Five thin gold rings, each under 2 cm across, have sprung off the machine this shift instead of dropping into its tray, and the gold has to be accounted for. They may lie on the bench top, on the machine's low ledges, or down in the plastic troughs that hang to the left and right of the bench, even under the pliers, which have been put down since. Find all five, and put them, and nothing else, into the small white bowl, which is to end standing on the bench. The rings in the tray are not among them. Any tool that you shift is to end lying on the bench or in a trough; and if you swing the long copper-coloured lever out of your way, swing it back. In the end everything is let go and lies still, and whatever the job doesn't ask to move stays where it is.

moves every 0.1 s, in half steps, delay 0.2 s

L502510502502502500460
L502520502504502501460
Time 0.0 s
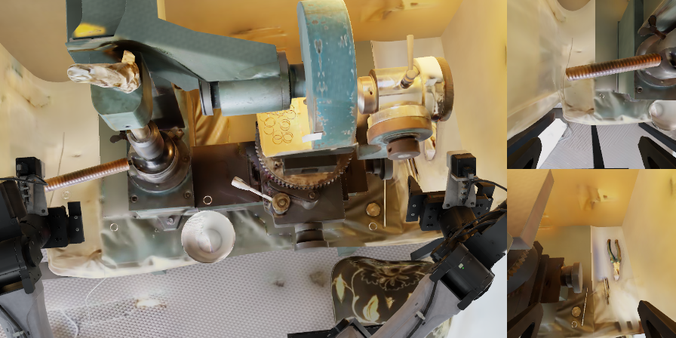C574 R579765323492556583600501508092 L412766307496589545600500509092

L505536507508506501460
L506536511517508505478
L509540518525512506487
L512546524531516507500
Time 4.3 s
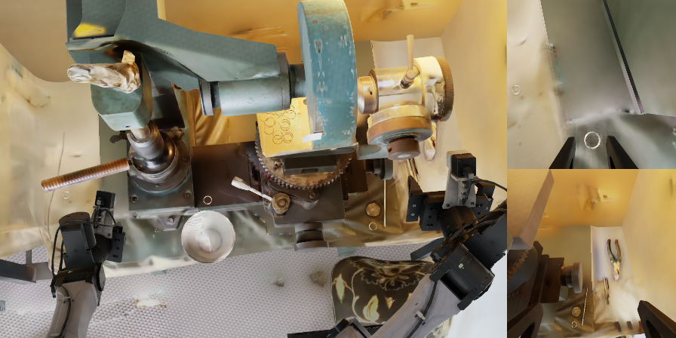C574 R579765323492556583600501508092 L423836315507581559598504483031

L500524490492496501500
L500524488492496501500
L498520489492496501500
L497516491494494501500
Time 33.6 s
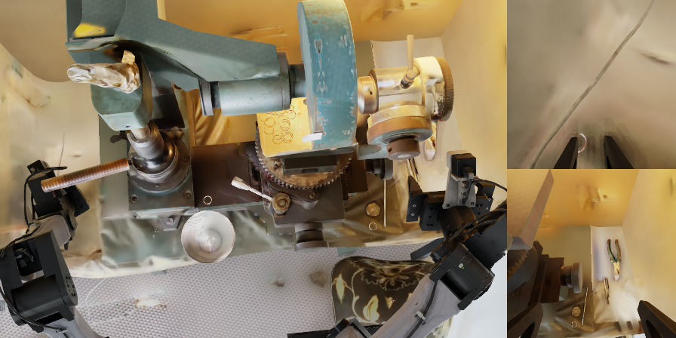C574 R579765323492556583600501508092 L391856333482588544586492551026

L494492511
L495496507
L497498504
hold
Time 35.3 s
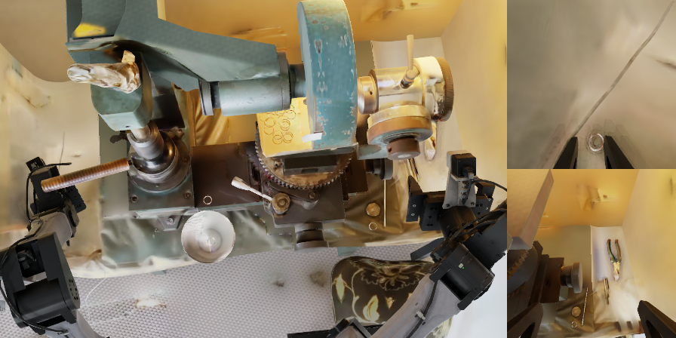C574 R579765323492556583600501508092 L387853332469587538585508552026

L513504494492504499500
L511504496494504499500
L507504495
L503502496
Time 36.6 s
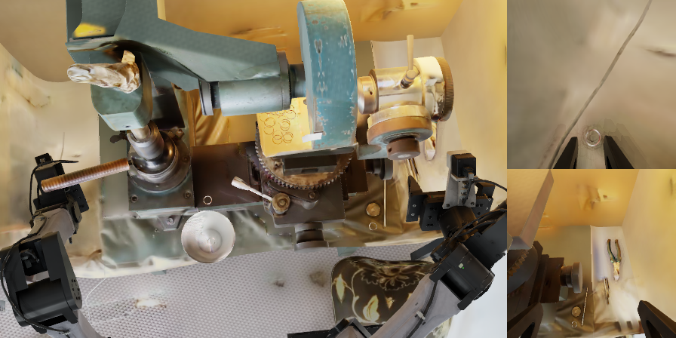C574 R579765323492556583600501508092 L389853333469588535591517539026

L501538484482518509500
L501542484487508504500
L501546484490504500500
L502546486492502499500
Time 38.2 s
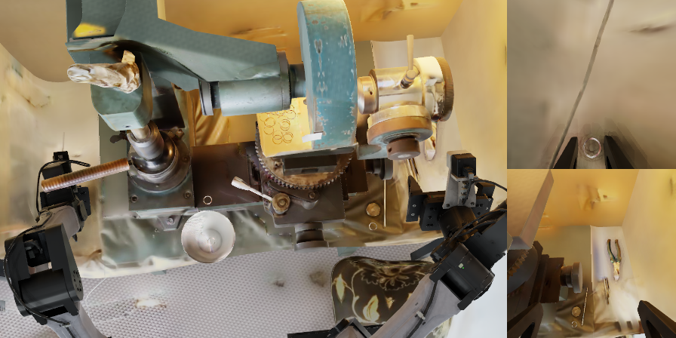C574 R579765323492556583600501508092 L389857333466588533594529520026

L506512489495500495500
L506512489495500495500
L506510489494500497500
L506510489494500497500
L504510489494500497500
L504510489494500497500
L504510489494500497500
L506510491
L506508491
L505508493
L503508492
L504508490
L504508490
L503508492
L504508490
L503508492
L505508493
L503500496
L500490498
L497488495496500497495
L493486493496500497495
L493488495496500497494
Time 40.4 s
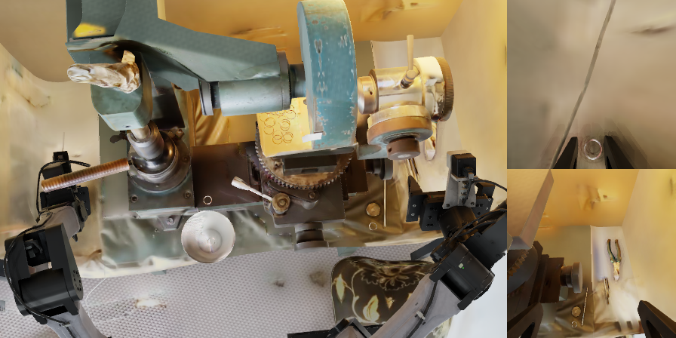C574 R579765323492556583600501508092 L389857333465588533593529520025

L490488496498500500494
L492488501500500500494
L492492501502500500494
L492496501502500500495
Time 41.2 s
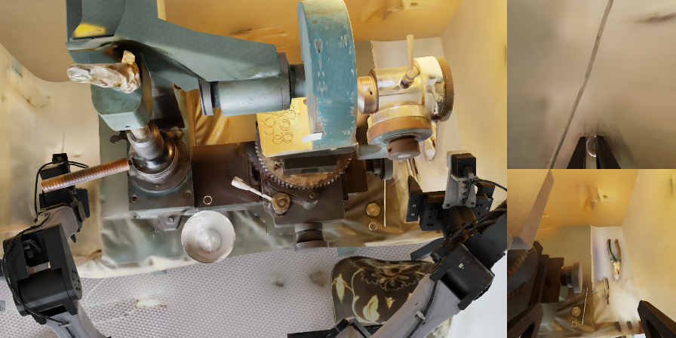C574 R579765323492556583600501508092 L389858332467589532594528519011

L495502493
L495502493
L495502493
L495502493
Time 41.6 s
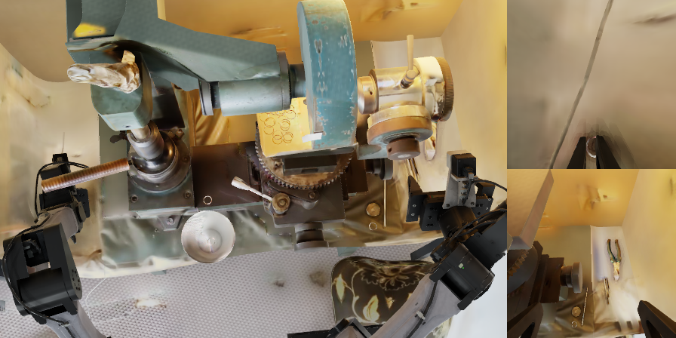C574 R579765323492556583600501508092 L389858332467588533594528520011

L495502493
L495500493
L495500493
L497500493
L497500491
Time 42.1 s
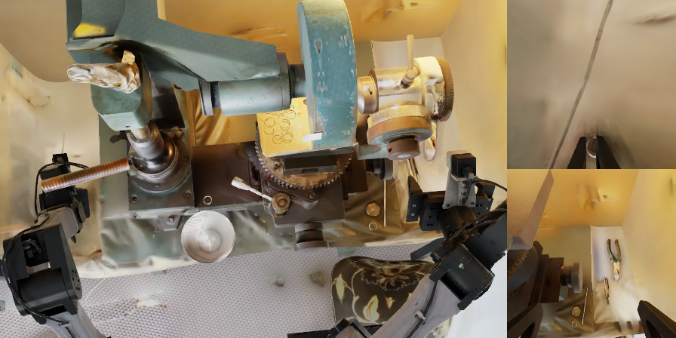C574 R579765323492556583600501508092 L389858332467588533594528519010

L497500491
L497500491
L497500491
L495500491
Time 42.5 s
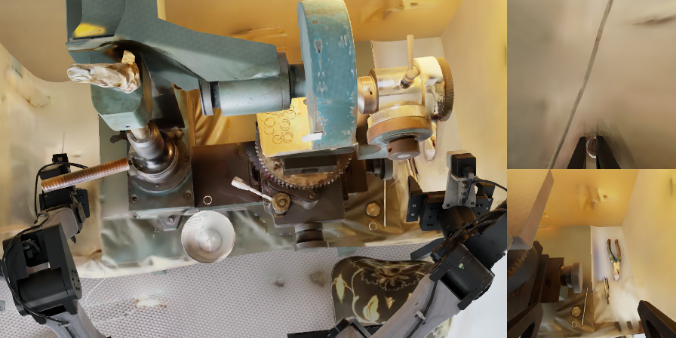C574 R579765323492556583600501508092 L389858333467588534594528519010

L493500491
L491500490
L491498490
L491498490496498501495
L494498489496498501495
L496500489496498501495
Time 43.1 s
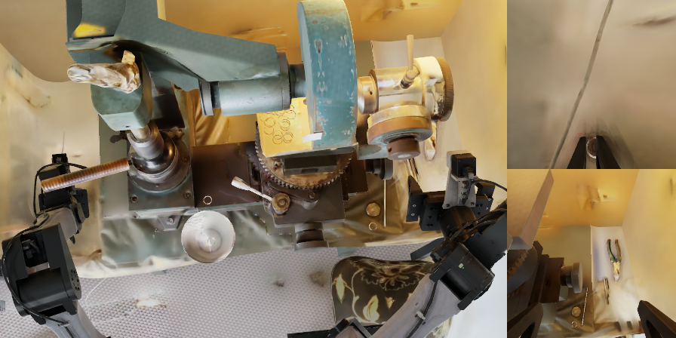C574 R579765323492556583600501508092 L388858333468588534594527519010

L496500489
L496500489
L498500489
L497500491496498501507
L497500491
L497500491
L497500491
L497500491
L498500489
L497500491
L497500491
L497500491
L497500491
L499500492
L497500491
L497500491
L498494489
L500490488
L502484488500496498500
L502476486507496495500
L508468487516492491500
L514458488524490488500
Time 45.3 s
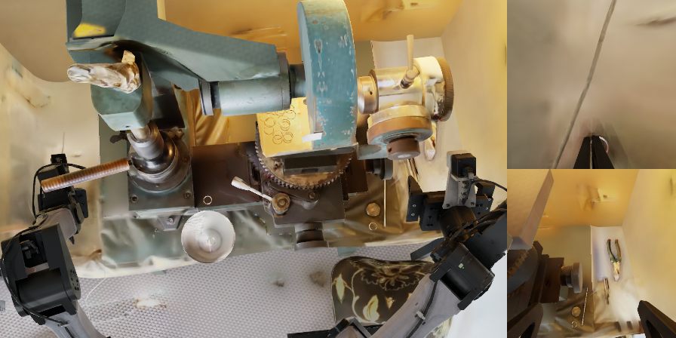C574 R579765323492556583600501508092 L388858332468588535594527519003

L513454494531486485500
L512450502535486484500
L506456511529488487500
L503460519521492493500
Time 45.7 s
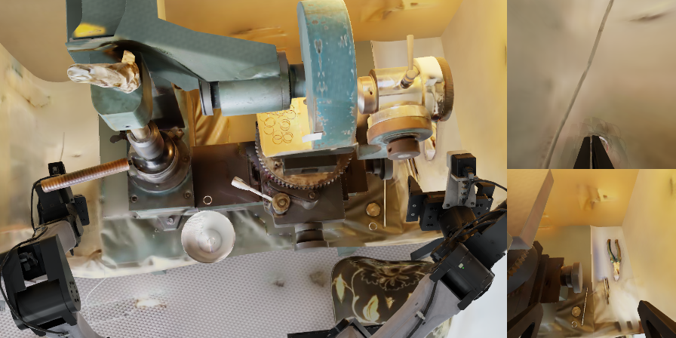C574 R579765323492556583600501508092 L390856329471587540595521523003

L500464524517496497500
L498464524516496501500
L498464524516498501500
L498464524514498500500
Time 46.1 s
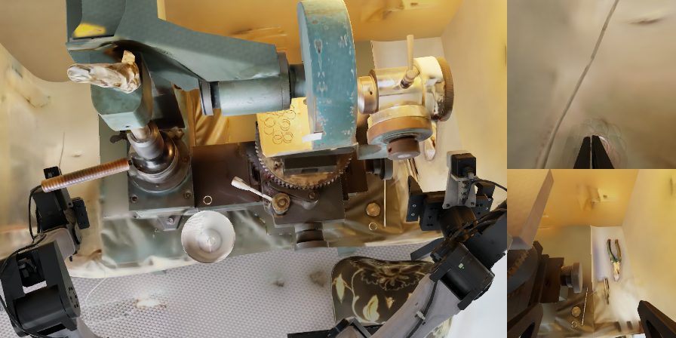C574 R579765323492556583600501508092 L391855327474586544595514528003

L498466524514498500500
L498468524512500502500
L496470526511500504500
L496474526511502504500
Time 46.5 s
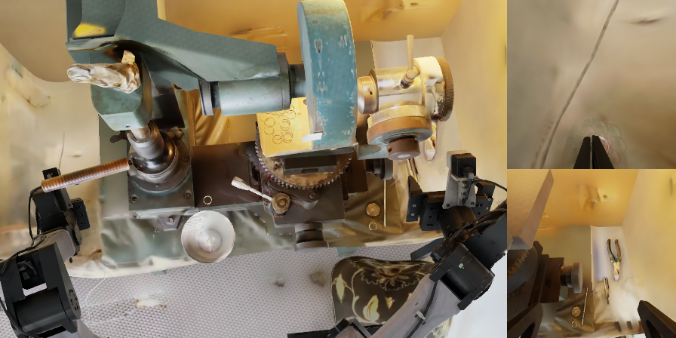C574 R579765323492556583600501508092 L391854327475586544595513530003

L496480524510502504500
L497486520508502503500
L495486519508502503500
L495486519508500503500
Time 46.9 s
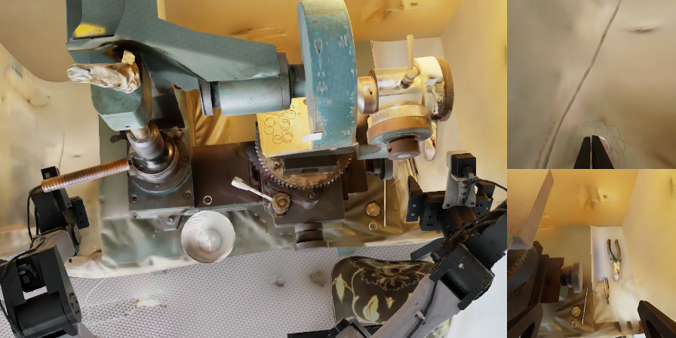C574 R579765323492556583600501508092 L391852327475585545595512530003

L493486519508500503500
L493488517506500503500
L496490513
L497494508
hold
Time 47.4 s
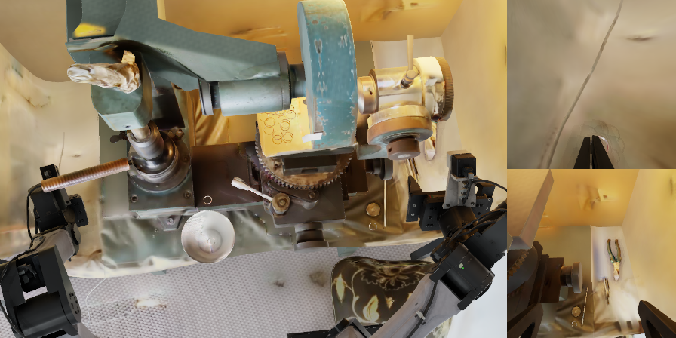C574 R579765323492556583600501508092 L391851329474584547595512530003

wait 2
L502498500504502499500
L504494501510502500500
L506490503516504499500
L510488502521506497500
L512484500527506496500
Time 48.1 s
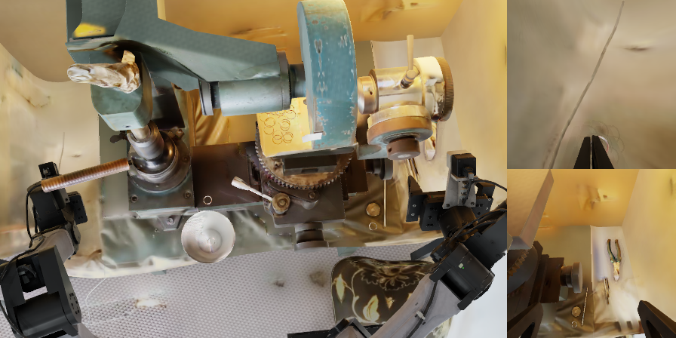C574 R579765323492556583600501508092 L390850331474582551595512530003

L513482498529508495500
L518478491530508493500
L520472489530510493500
L535464473528514493500
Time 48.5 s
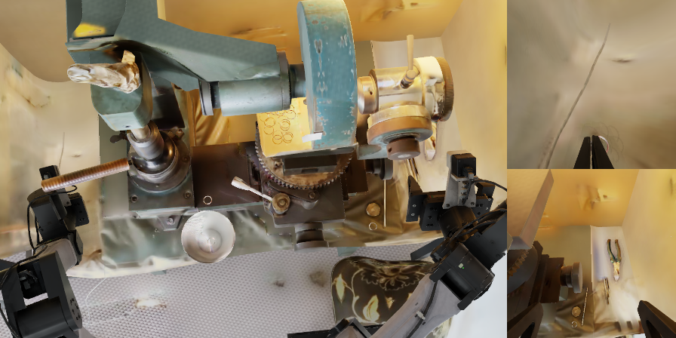C574 R579765323492556583600501508092 L392847332476575561596507528003

L544460457528516493500
L546454445519520497500
L542450444514522500500
L537456451507526509500
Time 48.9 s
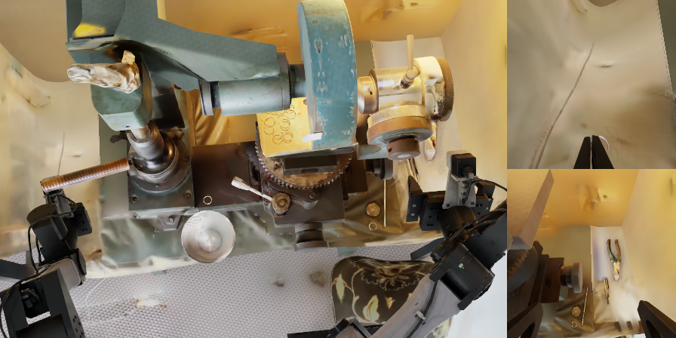C574 R579765323492556583600501508092 L397841327482567572597501524003

L540478446493528515500
L545506439482530521500
L548518435475532526500
L562520433477536529500
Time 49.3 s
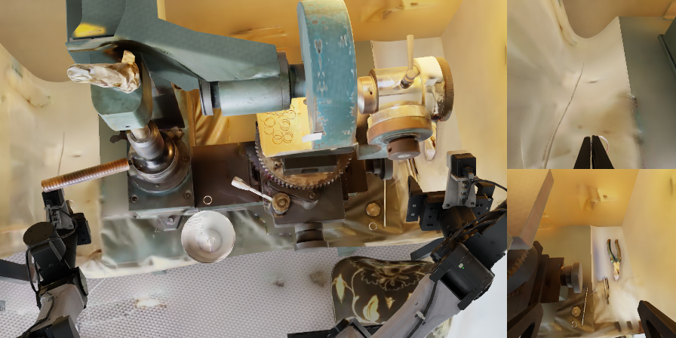C574 R579765323492556583600501508092 L400826324485556582599507514003

L576516436479542529500
L589512428482546525500
L596510423482546523500
L607518421478548521500
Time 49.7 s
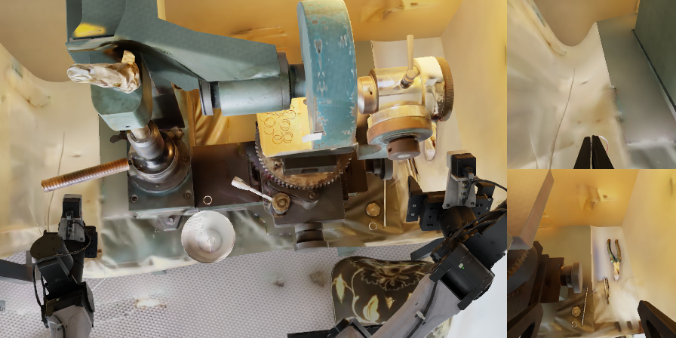C574 R579765323492556583600501508092 L408819318489553584597523498003

L615530422472548520500
L627542424463554524500
L634546425456558533500
L639536432455562539500
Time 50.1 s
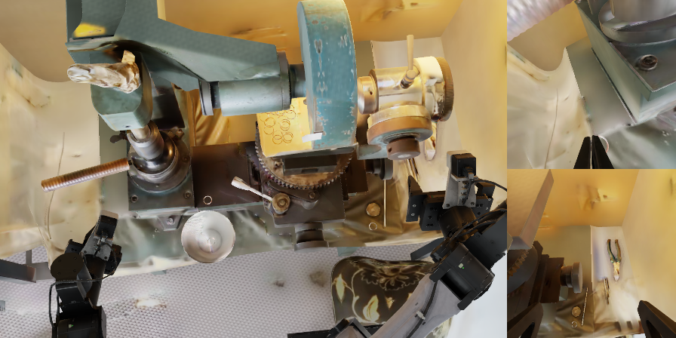C574 R579765323492556583600501508092 L427811311505549587590536474003

L638514440460562542500
L629512459464558545500
L620524474463556551500
L597540504465546553500
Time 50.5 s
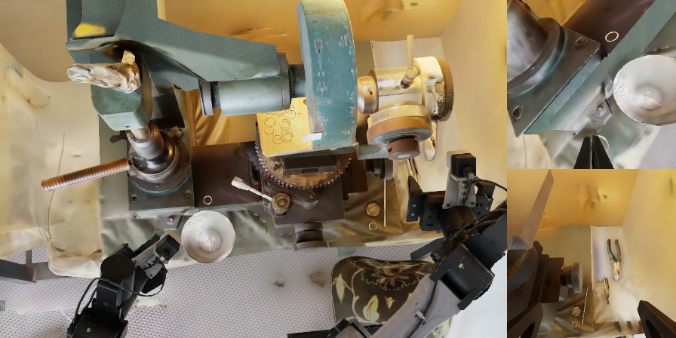C574 R579765323492556583600501508092 L455808303531561573565542437003

L583544524471540554500
L554554538474528548500
L536556537479522541500
L510564522478514535500
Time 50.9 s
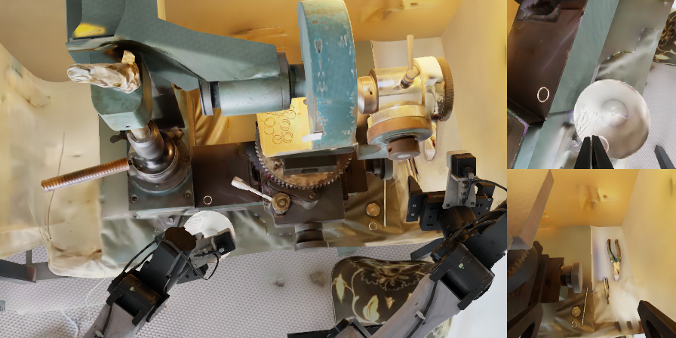C574 R579765323492556583600501508092 L475810305533578553537541417003

L497572506477508531500
L487560492480506525500
L484546487484504520500
L482532487489502516500
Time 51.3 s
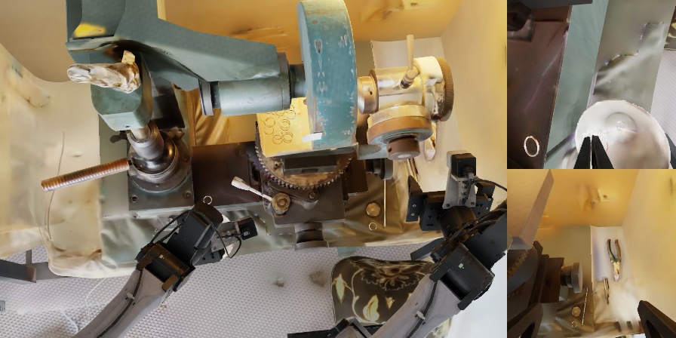C574 R579765323492556583600501508092 L481816311527585546526539412003

L484530487489502514500
L484530487489502514500
L484530487490502512500
L486526489490500512500
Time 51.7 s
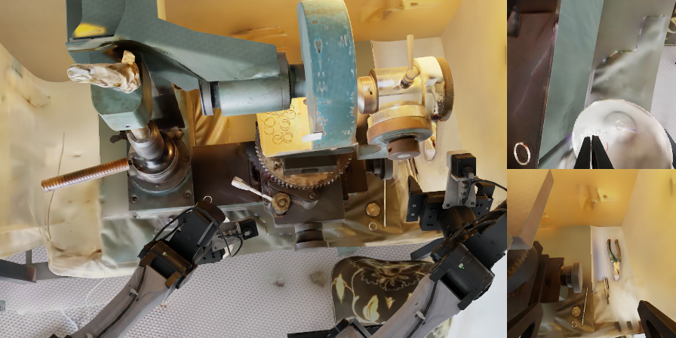C574 R579765323492556583600501508092 L481817311526586544525538411003

L489518492492500509500
L493510495495500505500
L496504497
hold
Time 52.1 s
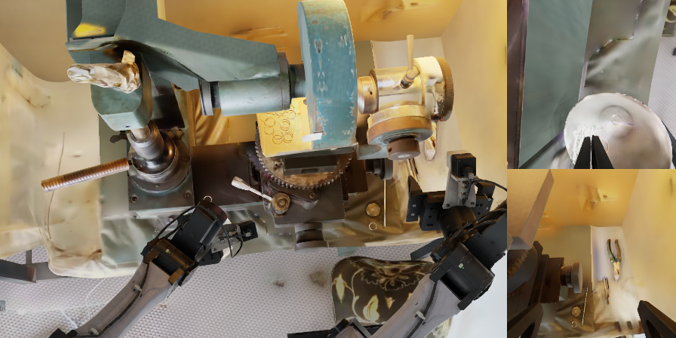C574 R579765323492556583600501508092 L479820310521589540522536409003

hold
hold
L498524498493500505500
L495550493486500510500
L493566491484500513500
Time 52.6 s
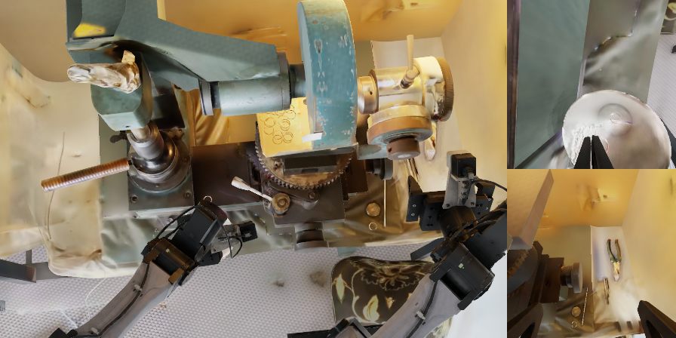C574 R579765323492556583600501508092 L479821309521589540522535409003

L492566488484500513500
L493544491488500508500
L495530493493500505500
L498514498498500502514
